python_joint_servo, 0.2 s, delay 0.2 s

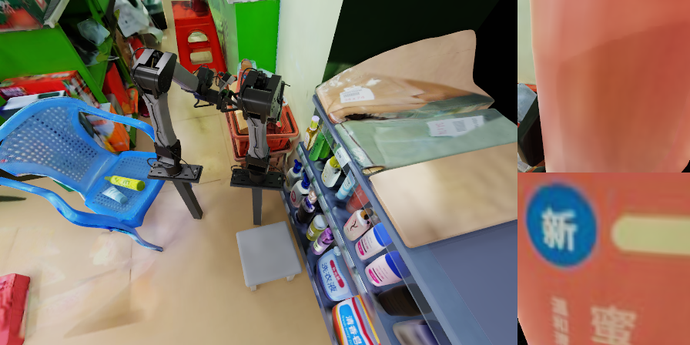R joints -11 86 25 45 -73 10, 315 -60 161, 45 89 -7, 78 -43 -45, 48. L joints -13 103 51 -4 77 33, 296 -61 123, -9 -98 -20, -92 1 38, 72. Camera -498 -226 786, 56 6 -83, 10 -99 0
right.servo_j([-0.187, 1.494, 0.431, 0.777, -1.276, 0.180])
right.gripper.move(0.048)
left.servo_j([-0.219, 1.791, 0.891, -0.063, 1.345, 0.568])
left.gripper.move(0.072)

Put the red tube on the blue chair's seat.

right.servo_j([-0.187, 1.494, 0.428, 0.777, -1.276, 0.180])
right.gripper.move(0.042)
left.gripper.move(0.051)
